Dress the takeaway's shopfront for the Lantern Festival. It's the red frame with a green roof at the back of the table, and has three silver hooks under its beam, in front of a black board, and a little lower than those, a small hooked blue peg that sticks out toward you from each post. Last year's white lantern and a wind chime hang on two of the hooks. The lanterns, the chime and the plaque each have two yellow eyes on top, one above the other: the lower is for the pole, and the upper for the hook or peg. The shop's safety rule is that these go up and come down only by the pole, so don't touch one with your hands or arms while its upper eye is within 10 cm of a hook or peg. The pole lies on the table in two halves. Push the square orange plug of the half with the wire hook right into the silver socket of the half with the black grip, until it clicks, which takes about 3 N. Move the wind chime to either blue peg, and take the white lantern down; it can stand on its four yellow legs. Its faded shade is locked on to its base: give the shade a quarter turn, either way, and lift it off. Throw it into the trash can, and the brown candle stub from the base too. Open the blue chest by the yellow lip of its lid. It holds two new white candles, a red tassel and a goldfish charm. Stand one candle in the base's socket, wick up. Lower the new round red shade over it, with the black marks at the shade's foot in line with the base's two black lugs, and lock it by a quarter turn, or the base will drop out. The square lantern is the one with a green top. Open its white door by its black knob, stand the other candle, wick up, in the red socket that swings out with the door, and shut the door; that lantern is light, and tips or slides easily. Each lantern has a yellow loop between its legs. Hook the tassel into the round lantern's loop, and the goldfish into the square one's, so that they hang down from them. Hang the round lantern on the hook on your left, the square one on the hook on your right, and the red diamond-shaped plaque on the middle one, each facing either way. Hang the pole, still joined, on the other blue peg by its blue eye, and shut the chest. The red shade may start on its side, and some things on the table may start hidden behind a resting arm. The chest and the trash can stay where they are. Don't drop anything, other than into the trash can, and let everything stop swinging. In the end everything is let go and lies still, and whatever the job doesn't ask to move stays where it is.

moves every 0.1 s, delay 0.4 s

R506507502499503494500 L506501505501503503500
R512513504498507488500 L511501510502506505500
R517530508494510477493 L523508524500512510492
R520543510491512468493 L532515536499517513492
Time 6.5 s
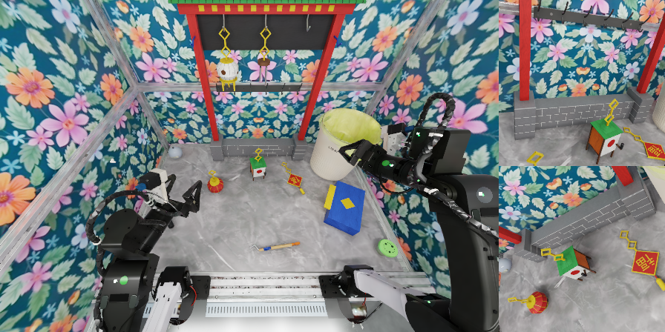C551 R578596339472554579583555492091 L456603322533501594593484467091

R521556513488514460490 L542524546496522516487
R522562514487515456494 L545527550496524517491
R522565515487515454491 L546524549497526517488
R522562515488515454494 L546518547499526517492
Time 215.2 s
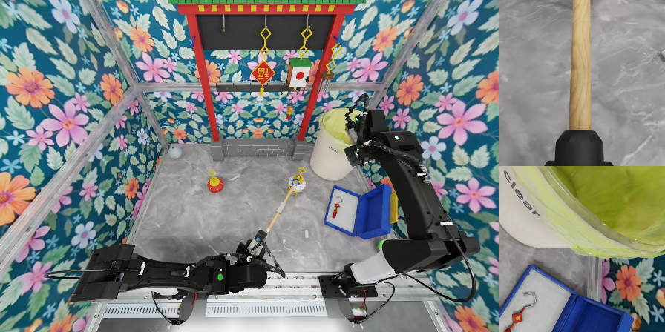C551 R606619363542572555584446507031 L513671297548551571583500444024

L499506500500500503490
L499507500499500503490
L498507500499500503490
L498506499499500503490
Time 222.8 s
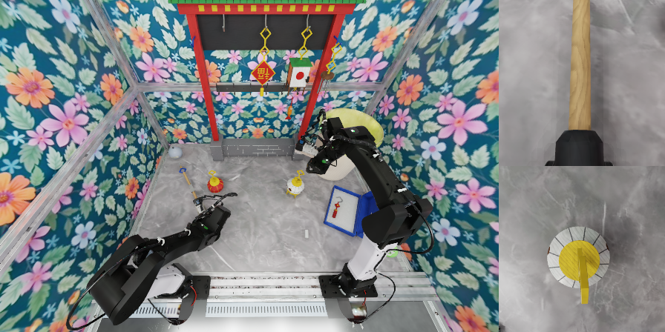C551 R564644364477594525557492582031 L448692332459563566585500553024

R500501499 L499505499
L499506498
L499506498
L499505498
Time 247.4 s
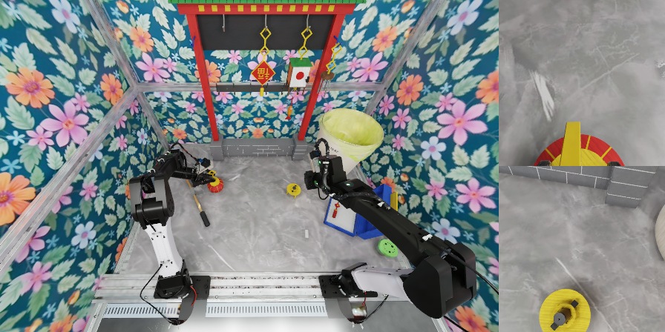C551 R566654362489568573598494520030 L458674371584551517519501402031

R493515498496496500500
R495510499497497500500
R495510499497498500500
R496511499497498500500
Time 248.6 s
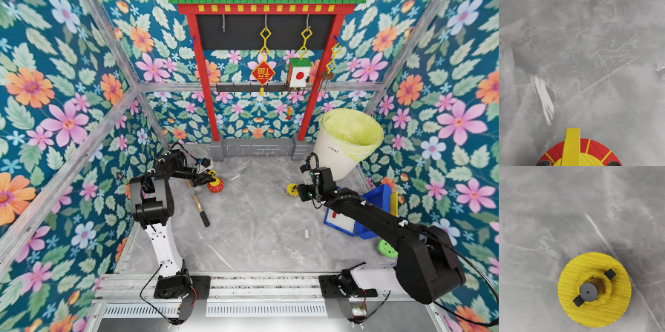C551 R561672358480575562595499532030 L459673371585550517519501402031

L500500500499500500479
L500500500499500500479
L500500500499500500488
hold
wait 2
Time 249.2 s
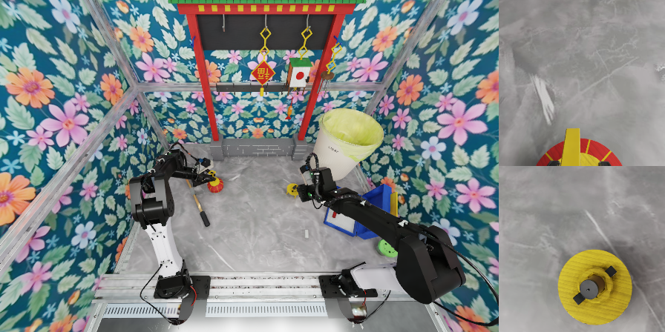C551 R561673357480576562595499532030 L459673371585550517519501402016

hold
R500498501
hold
hold
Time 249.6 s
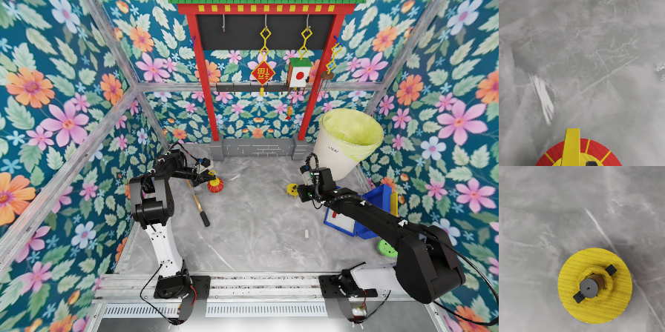C551 R561673357480576561595499532030 L459673371585550517519501402009

hold
L500502500
L500502501
L500502500500500501492
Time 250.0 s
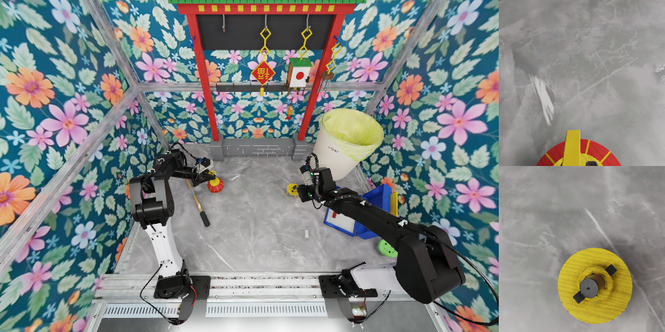C551 R561673357480576561595499532030 L459673371585550517519501402009

L500502500500500501492
L500502500
L499502500
L499502500
L499502500
L499502500
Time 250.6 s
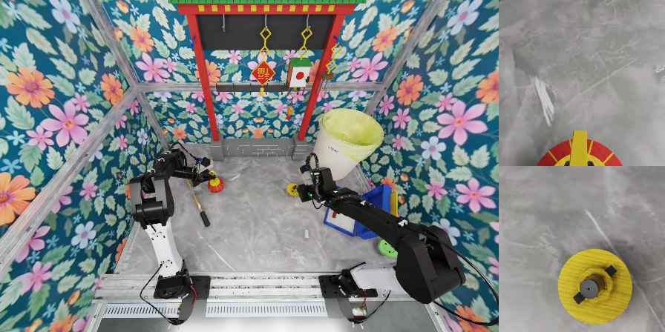C551 R561673357480576561595499532030 L459672371585550517519501402005

L499502500
L499502500
L499502500
L499502500
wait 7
R496503506502499500500 L500493499499500500496
R492506512503499501500 L500485498497500500496
R488515518503499501507 L504473503499497500496
R486523522502499500507 L509461507502494500496
R488523520501499500505 L529463502504489498496
R491518517 L547464496507486497496
R493513514502500500500 L562473484505484496496
R494512512 L566477486505482495496
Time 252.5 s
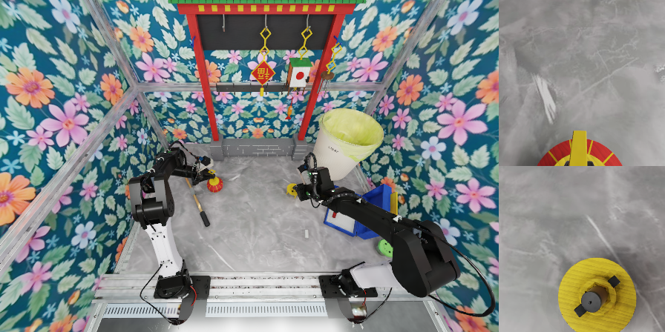C551 R560676360479576562595499532034 L458671372584552517520499402005

R495509509 L564482487505480495496
R497506505 L561483488504478495496
R498503503 L561483487505478495496
R498502503 L560482486505478495496
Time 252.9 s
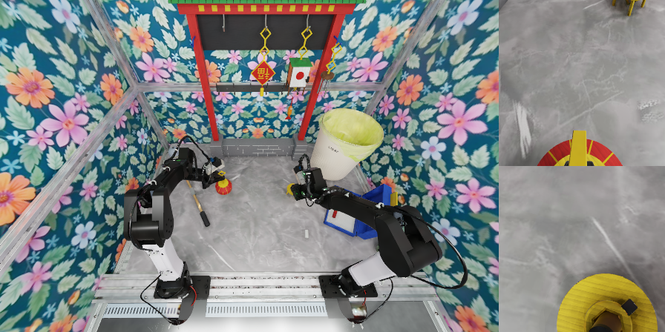C551 R557682364479577561594500533037 L474665363581553524529499404005

R498503502 L559483485505480495496
R499503501 L558484483505482495496
R499504501 L545485487505488495496
R500504500 L533486489505493495496
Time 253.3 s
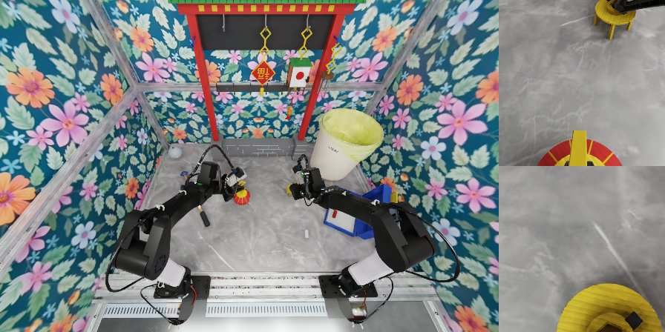C551 R557684365479576561594500533037 L497667351577555534541498409005

R500503500 L515485500505495495496
R500502499 L505485506505495495496
L502485507505497496496
L502486506504498496496
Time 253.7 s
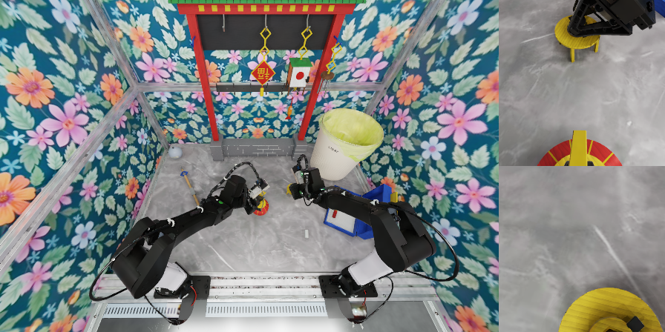C551 R556684366479576562594499533037 L517667340574555539548498412005

L502486506504499496496
L502486505504499496496
L503486504504499496496
L503488503504500497496
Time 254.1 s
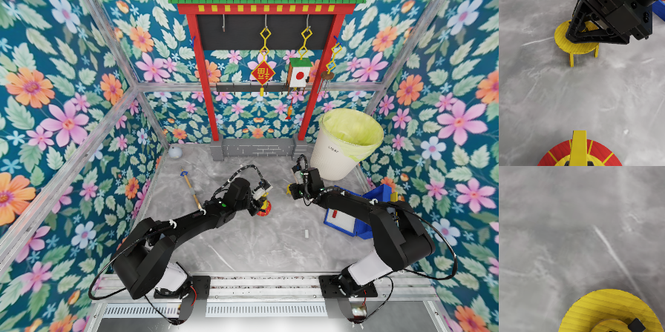C551 R556684366479576562594499533037 L518667340572555542551499414005

L502491502503500497496
L501496501
hold
hold
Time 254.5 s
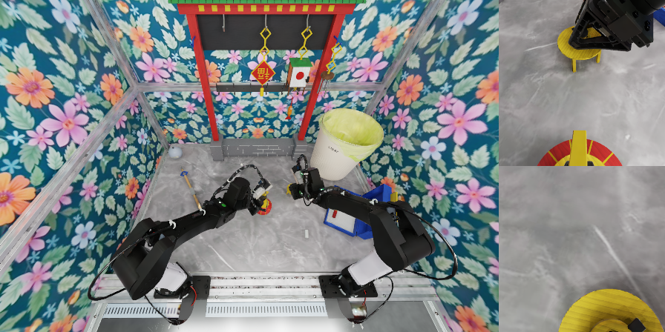C551 R556684366479576562594499533037 L519665341573553544552499414005

L499502499
L499503499
L499502499
L500502498
